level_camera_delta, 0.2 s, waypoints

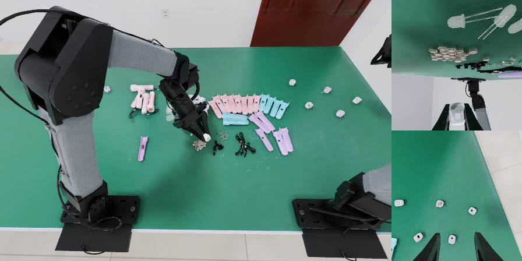R 553 345 450, 15 88 46, 95 1 -32, 43. L 19 456 266, 55 62 -55, 71 -1 70, 19. Camera 522, -2 85 53, 100 2 0

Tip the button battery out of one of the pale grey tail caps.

R500500500500500500500 L496502498498500500497
